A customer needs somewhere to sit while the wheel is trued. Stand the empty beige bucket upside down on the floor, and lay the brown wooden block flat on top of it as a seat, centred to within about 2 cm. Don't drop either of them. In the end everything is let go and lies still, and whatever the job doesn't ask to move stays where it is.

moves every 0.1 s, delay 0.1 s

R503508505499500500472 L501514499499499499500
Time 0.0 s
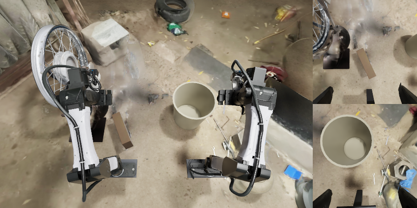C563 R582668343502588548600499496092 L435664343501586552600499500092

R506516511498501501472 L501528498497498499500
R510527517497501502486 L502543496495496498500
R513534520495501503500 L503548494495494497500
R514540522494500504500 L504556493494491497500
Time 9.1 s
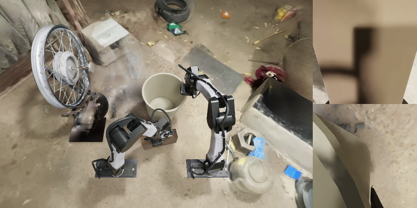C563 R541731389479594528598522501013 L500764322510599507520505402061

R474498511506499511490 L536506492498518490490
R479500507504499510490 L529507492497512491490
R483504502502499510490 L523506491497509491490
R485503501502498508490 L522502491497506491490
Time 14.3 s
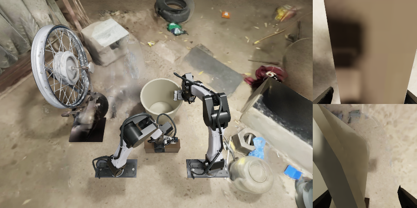C563 R539746385483596523599517501091 L506774316515599498502498400091

R499498503 L493503498
L494502497
R503487497 L493488496
R505474493500502500500 L493474497499500501500
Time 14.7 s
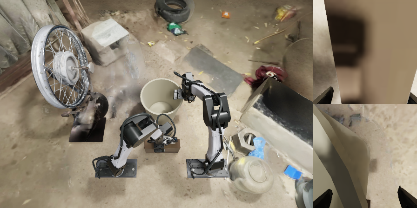C563 R539745386483595525598518500091 L505774316513599499502499400091

R509456489502500502500 L491457503500496495500
R511437491506499504500 L489450509500493489500
R525436492511496508500 L474460514499486483500
R536448490514492510500 L465473516498482478500
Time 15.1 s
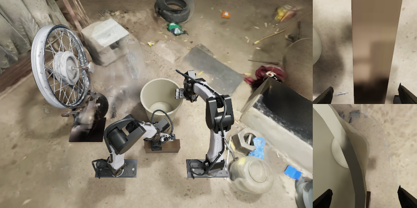C563 R542735383482595524598519498091 L500760318517598501508500400091

R544474485515489511500 L459489514498480476500
R544493481515487510500 L462496513500480474500
R535511479516483509500 L466501512503482473500
R527520478519480508500 L467502511505483473500
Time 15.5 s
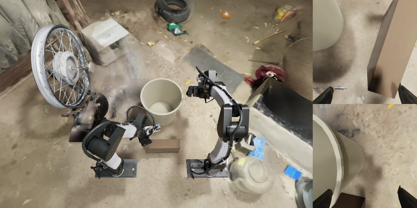C563 R559726383472587541596528505091 L484756326538591515536500407091

R513530478522476506500 L469504513509486474500
R503536478523473505500 L472506514511488475500
R491538478524470504500 L477512512511493478500
R486545478523469503500 L482513511511496479500
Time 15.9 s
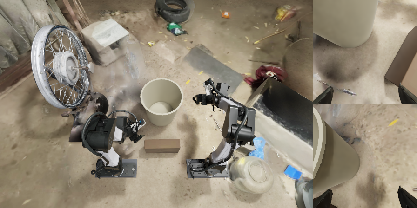C563 R568734382460571558592527530091 L470757337552574542557506418091

R481551475522470501500 L488515515512502481500
R479549475523470501500 L492516517513505483500
R478545475523471500500 L499515525516510485500
R478543475524472500500 L502514531519513486500
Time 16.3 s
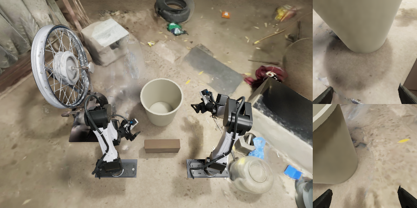C563 R566749381445554564580512558091 L462763345560557556562511422091

R477539476523473499500 L506515529518515488500
R476537476522475499500 L509515526517516489500
R476531480522476499500 L512514523515517490500
R477527485522477499500 L513515522514517491500
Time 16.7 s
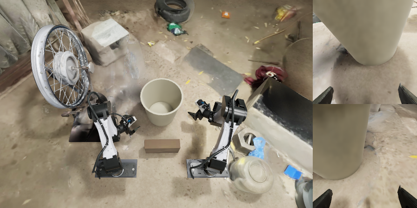C563 R560763378431540561564493576091 L462768357571540558555521419091

R477523488521479500500 L513514520513517492500
R476521488520480500500 L514514517512517493500
R476519487517481501500 L514513514510516493500
R474517486515482501500 L516514511509515494500
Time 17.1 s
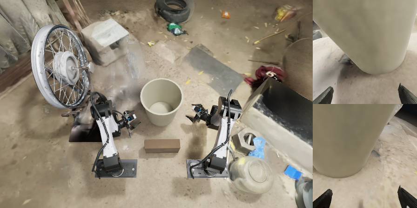C563 R556772377422529556550475583091 L464773367579528554545531417091

R475514487513484501500 L516514508507514494500
R476514487511485501500 L514515507505513495500
R479513488507488501500 L512514506502510496500
R481512488505490501500 L511513505501508497500
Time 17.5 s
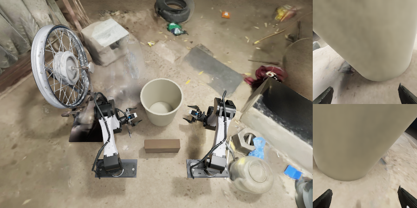C563 R551777376415522548539464585091 L466776373585521547538537415091

R486507489503493501500 L510510500500507497500
R490504489502495501500 L508509495500505497500
R493501490501496501500 L506508493500505497500
R493502490500496501500 L506508492499504497500
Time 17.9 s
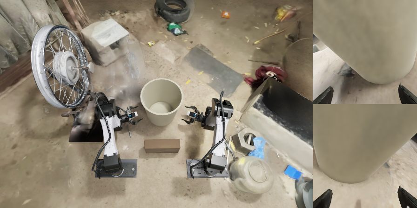C563 R548779376413521545535461585091 L468777375587520545535538415091

R493502490500497501500 L506507493499504498500
R494502490500497502500 L505507493498504498500
R494502490499497502500 L505505494499503498500
R496502492498498501500 L503503496
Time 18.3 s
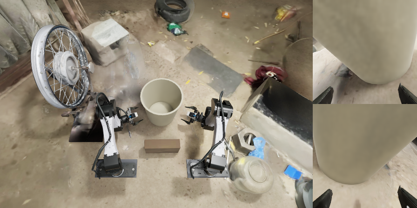C563 R547779375413520544534460585091 L468779374588520543534537413091

R497501494 L502501498
R499500496
hold
hold
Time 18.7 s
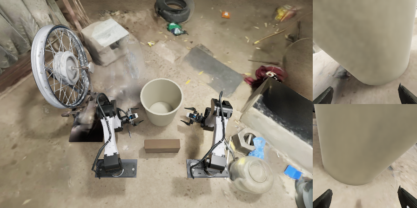C563 R546780373412520543533461586091 L469779373589519542533537413091

hold
R501499501
R501498502
R501498502
R501498502
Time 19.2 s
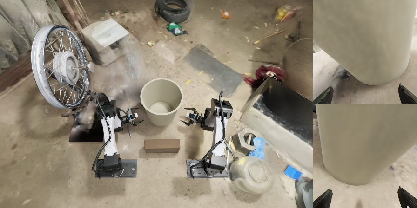C563 R546780373412520543533462586091 L469779373589519542533537413091

R501498502
R501498502
R501498502
R492498502 L506500501
R483499502 L512500501
R478500501 L517502500
R478505500494502501500 L517506498496498500500
